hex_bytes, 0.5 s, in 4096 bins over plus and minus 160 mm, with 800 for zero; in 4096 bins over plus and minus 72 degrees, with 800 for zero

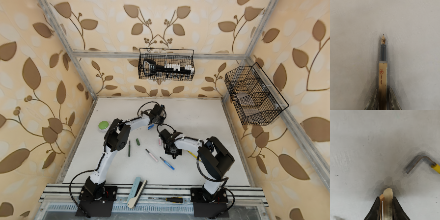R 64 882 362, 6 98 17, 99 -4 -13, 17. L -31 888 628, 25 81 53, 90 0 -43, 16. Camera 902, 1 77 63, 100 -1 0

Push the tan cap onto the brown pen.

E305FA639AFF86592FFFF85780C7027FD7DB806FFF
